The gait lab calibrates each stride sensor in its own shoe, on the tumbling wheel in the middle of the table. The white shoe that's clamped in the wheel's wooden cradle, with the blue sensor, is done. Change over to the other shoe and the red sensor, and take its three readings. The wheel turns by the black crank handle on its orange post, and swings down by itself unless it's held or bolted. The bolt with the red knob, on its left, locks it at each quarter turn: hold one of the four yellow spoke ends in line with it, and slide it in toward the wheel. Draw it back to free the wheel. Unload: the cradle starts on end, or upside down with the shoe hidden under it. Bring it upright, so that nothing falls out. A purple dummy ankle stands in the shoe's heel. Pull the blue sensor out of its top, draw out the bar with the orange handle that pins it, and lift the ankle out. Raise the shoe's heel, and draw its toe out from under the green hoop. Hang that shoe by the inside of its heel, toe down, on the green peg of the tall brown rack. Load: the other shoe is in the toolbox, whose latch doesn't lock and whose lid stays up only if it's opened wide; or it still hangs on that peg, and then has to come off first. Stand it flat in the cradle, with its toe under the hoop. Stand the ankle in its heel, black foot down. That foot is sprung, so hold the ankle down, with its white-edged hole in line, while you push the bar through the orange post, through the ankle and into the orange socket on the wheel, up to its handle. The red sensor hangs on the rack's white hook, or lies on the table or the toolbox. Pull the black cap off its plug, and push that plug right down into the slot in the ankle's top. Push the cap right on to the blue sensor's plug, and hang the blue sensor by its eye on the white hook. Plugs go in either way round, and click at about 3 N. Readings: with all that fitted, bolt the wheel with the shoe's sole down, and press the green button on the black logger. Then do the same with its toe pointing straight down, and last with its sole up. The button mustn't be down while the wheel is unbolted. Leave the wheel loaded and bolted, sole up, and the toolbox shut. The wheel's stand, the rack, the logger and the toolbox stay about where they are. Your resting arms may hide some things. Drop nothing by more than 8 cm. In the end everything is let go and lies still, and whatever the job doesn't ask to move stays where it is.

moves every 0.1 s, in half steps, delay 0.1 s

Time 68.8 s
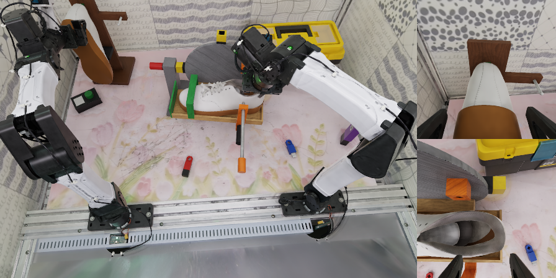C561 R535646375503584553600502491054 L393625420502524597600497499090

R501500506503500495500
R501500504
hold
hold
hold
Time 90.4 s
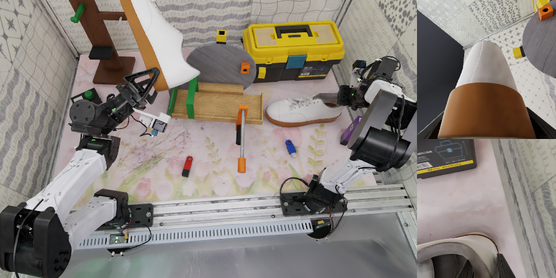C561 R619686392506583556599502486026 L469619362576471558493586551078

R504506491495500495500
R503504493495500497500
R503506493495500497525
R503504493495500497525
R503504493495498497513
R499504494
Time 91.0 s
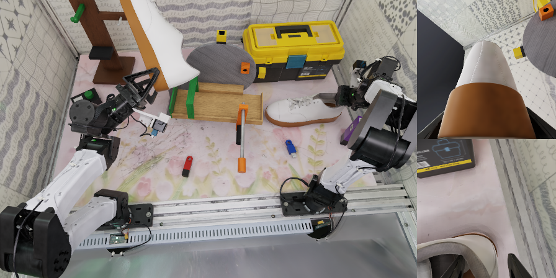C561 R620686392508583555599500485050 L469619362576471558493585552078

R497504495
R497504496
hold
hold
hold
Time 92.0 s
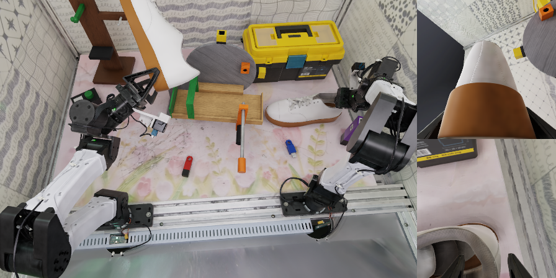C561 R618684388507585552599500487050 L469619362576471558493585552078

R445400468502506520500
R424428479496508529500
R411448485491510537500
R430464488494508530500
R432456489494512532500
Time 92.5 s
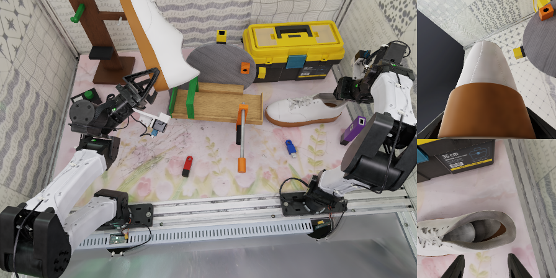C561 R608669384500586551598509485050 L469619362576471558493585552078

R428450488494514532500
R415438493497512535500
R436450495500510529500
R436452488496512529500
R430450488494514532500
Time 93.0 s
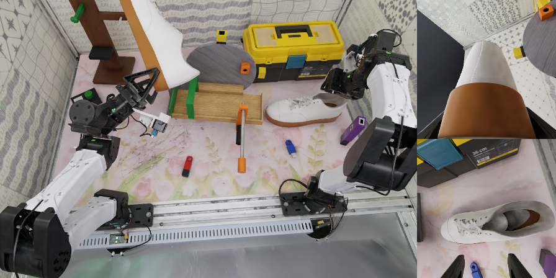C561 R596663383488588547596523481050 L469619362576471558493585552078

R414440491493512536500
R437452492495512527500
R438456488493512528500
R432458487490514531500
R416448487489512535500
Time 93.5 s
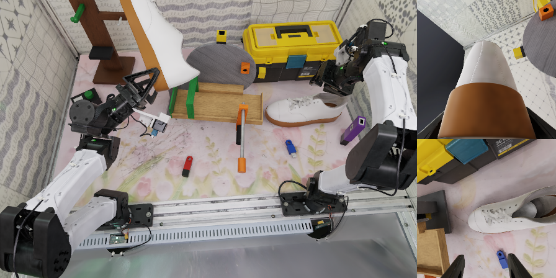C561 R583656382476587542590537474050 L469619362576471558493585552078

R412444487487512537500
R413448485486514540500
R413452485481514539500
R413452483479514539500
R411448483479514539500
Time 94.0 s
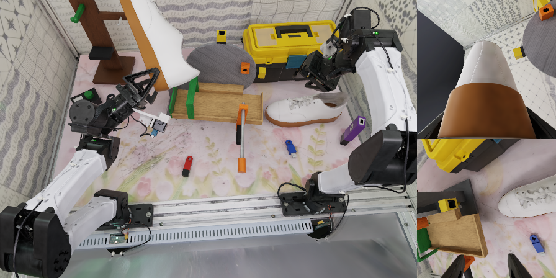C561 R566647380461584537580551468050 L469619362576471558493585552078

R412448481479514539500
R414448479479514537500
R414448479479514537500
R414448479477512535500
R414448479477512535500
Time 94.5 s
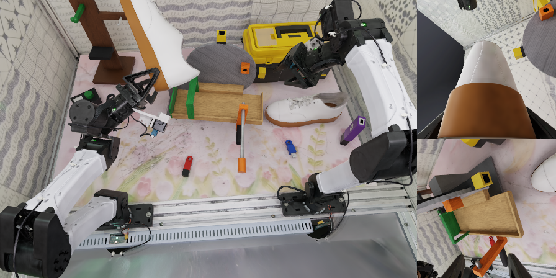C561 R549639377447579529567561458050 L469619362576471558493585552078

R416446480475512536500
R416446478474512534500
R442456487481510526500
R442456485481510526500
R436454486481510526500
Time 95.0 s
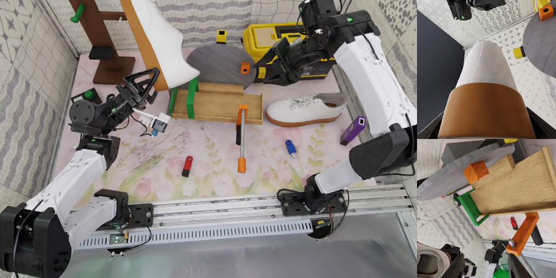C561 R534632373435573521555564447050 L469619362576471558493585552078

R419444482480508531500
R439452490487506525500
R441450492485508526500
R437448490481508526500
R419440484479506529500
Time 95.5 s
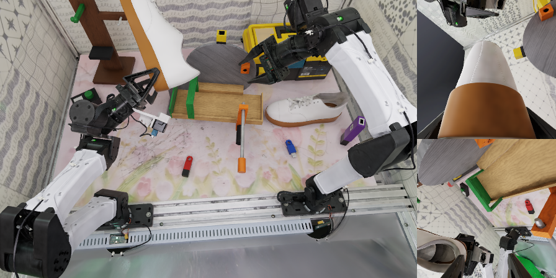C561 R522627369428567514546563438050 L469619362576471558493585552078

R438450488485506526500
R440448488482506524500
R441448490480506524500
R434444485480504524500
R440448486482504524500
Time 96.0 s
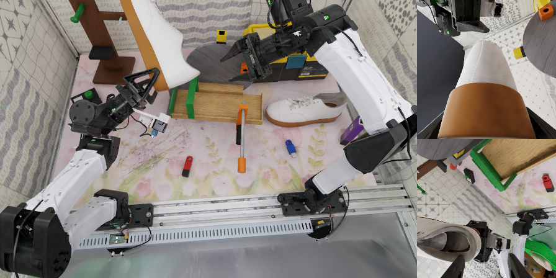C561 R511621366421561508539560430050 L469619362576471558493585552078

R460458494489504518500
R465466497493504516500
R467474501497504513500
R465478499497502513500
R470482502498502511500
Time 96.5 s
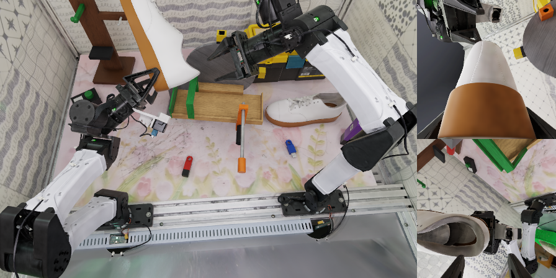C561 R502617363417555504533556424050 L469619362576471558493585552078

R472486504498502509500
R474490503500502508500
R476490505499502506500
R478490504499504506500
R483494508499504506500
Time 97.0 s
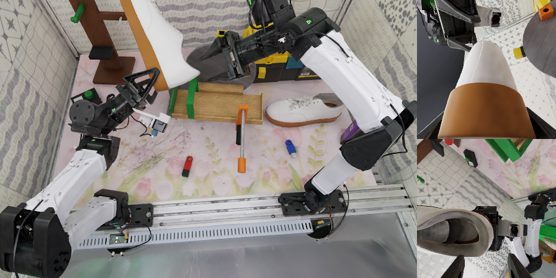C561 R497616361415553502532555423050 L469619362576471558493585552078

R487494507501504506500
R491494508
R495494507
R497492507
R497494507
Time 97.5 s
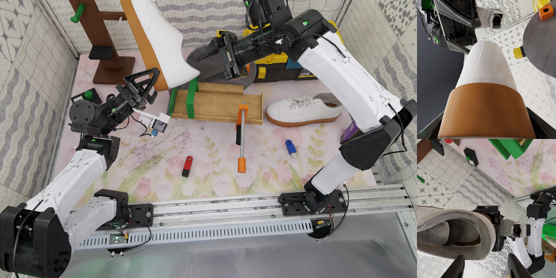C561 R495616362414552502531555422050 L469619362576471558493585552078

R497494507
R497494505
R498496502
hold
hold
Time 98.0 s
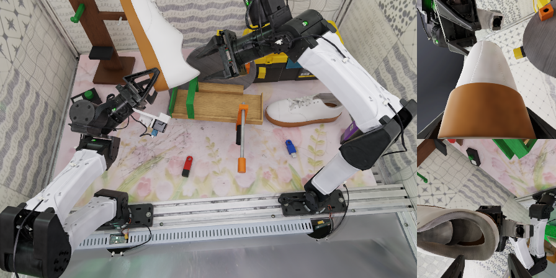C561 R495615362414551504529556422050 L469619362576471558493585552078

hold
R502498498
R502496498
R502498498
R502496498
R502498498
R502498498
R502498498
R502498498
R502498498
R502498498
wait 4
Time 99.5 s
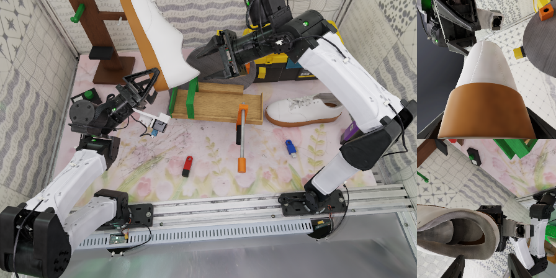C561 R495615362414550504529556422050 L469619362576471558493585552078

hold
R494502493500498498500
R489502486500494498500
R479510486498492498500
R474516491497492496500
R467522499495494495500
R462528506495494495500
R464528512495496495500
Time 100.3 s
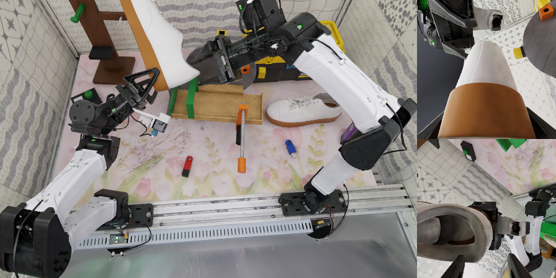C561 R492617359414551499533555423050 L469619362576471558493585552078

R469520510497496496500
R467522509495494497500 L502496498
R464524505495494497500 L504496497
R462526504493492495500 L504496497
R459528500493492495500 L504496497
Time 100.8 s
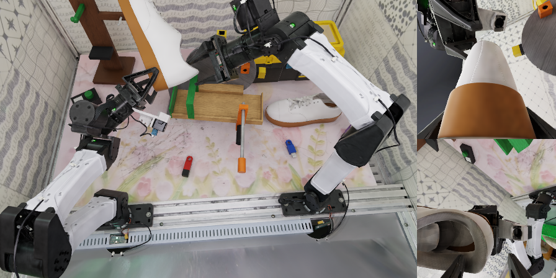C561 R490618361415552499534554423050 L468619363575471559493586551078

R457530499493490495500 L505496497
R460528492493488497500 L505498497
R470512492496490501500 L504498499
R478500492496492503500
R480498494498492502500 L499498504
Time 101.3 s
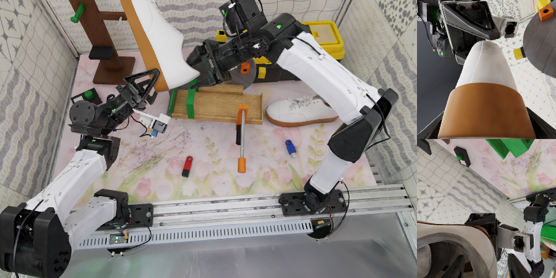C561 R486623361417556497537551422050 L469619361577471557494585552078

R480498494498492502500 L499498504
R481498496498492502500 L499498504
R482498493499494504500
R486500493499494504500
R488500490499494504500
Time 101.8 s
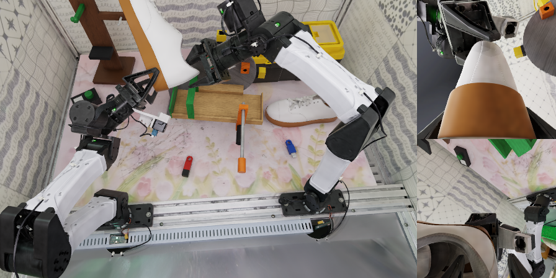C561 R485622362417556497537551422050 L469619362576470558493585552078

R488500490499494504500
R490500492498494502460
R490502492498494502460
R491506487496494501469 L499500504
R488502490500492502480 L501508506491500498490
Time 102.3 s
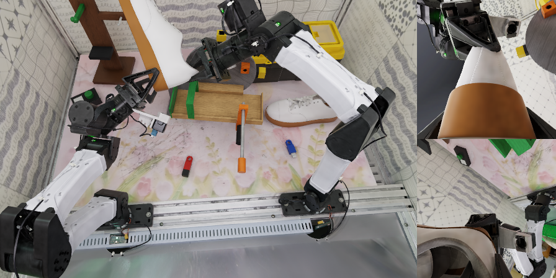C561 R485622362417555496537550421021 L469618361576470557492583555078

R488502490500492502481 L501508506491500498490
R488502490503492504482 L501506506491500498490
R488502490503492504490 L501506506491500498490
R488502490503492504490 L501506506491500498490
R488502490503492504490 L501506506491500498490
R488502490503492504490 L501506506491500498490
R488502490503492504490 L501506506491500498490
R488502490503492504490 L501506506491500498490
R488502490503492504490 L501508506491500498490
R488502490503492504490 L501508506491500498490
R488502490503492504490 L501508506491500498490
R488502490503492504490 L501506506491500498490
R488502490503492504490 L501508506491500498490
R488502490503492504490 L501508506491500498490
R488502492503492504490 L501508506491500498490
R488502490503492504490 L501506506491500498490
R488502492503492504490 L501506504493500497490
R488502492503494504490 L501506504
R488502492503494504490 L500504502496500499490
R488502492503492504490 L500504502
R488502492503494504490 L500504502498500500490
R488502492503494504490 L500502500498500500514
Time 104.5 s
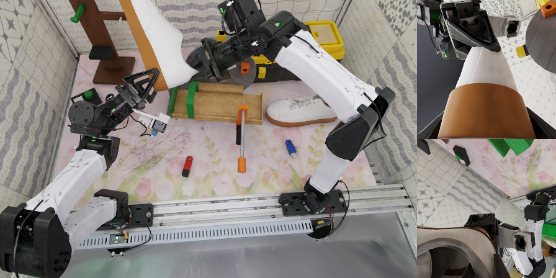C561 R486622362417555496537549421019 L469618361576469557492583555078

R488502492503494504490 L500502500500500500514
R488502492503494504490 L500502500500500500513
R494496501503496504490 L498510502494500499500
R529494531521502502490 L499514504492500500500
R557496550539506500490 L499516504490500500500
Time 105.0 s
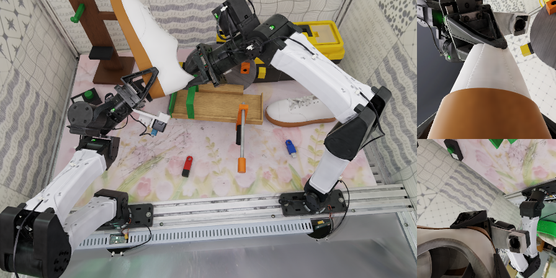C561 R483624358417555490541548422019 L469616360576467556492581558090

R556494546536506499490 L499516506490500500500
R573488548542512496490 L482526483492500500500
R585480558548518494490 L466536462
R592482561549522492490 L459546451
R599478564553524491490 L464554442494504499500
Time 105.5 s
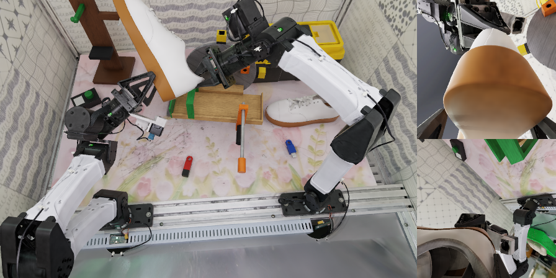C561 R490626360417556493545559433019 L466618357576468557491581558091

R598474562555522491490 L466562442492506500500
R584462540552512496490 L469580457482508500500
R584444524556504497490 L483572479475508499500
R589434519563502497490 L498556498473510497500
R578436513557500499490 L504546507475508497500
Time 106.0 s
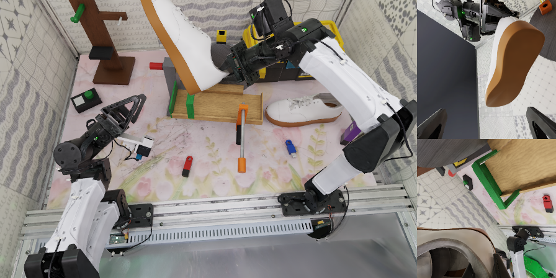C561 R507630370425564514546567442019 L459621345576464554489575565091

R584438511554502495490 L501548516473506495500
R586442511551504492490 L498548521473504495500
R582450510547504490490 L499548523473502495500
R589452504545506489490 L496544521477500497500
R592450500546506487490 L497532517481500496500
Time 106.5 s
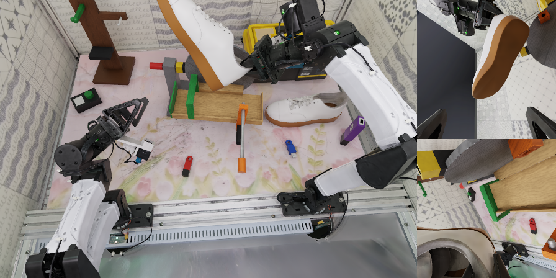C561 R522626372430565530552575460019 L460623344577466553492578562091

R589450496542506487490 L497520513487500497500
R592450491542506483490 L498510509494500499500
R592452489539504482490 L499504504
R589456488537504480490
R591458486534504477490 L501498504491500498500
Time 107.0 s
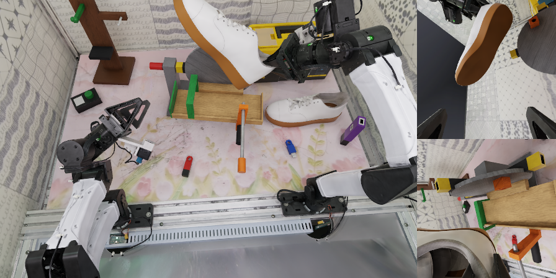C561 R539623372439566544561575474019 L459627347577469556493583556091

R592456481534504475490 L502498512480502494500
R587452478532504477490 L503494516474502493500
R589448476532504475490 L504486520471502490493
R588446472531502471490 L504482520469500488493
R580450470527502472490 L502486520469498488500
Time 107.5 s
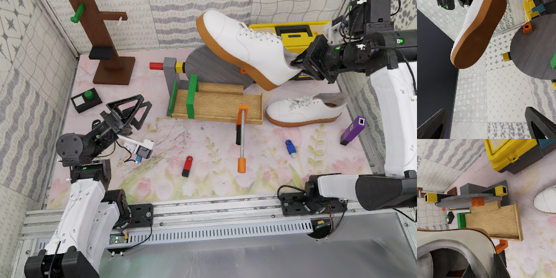C561 R557622372453569555574565481019 L460628349577475559496590543086

R579458468522502469490 L500488522467498488500
R581466465518502466490 L499488525465498487500
R569470468514502471490 L500486522469498488500
R569476470510500467490 L503488524465498489493
R572484471505500464490 L503490524463498487493
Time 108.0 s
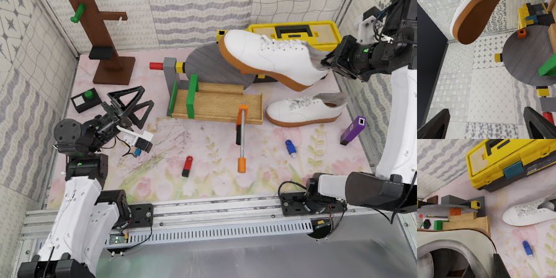C561 R575619369470572562587547487019 L461628352576483563503597523083

R554486475503500473490 L502490518471498490500
R557496478498502468490 L504492520467498488500
R559504480495502464490 L504492520463500487500
R566510484490502459490 L506486521458500486493
R571516488487506456490 L506486521456498486493
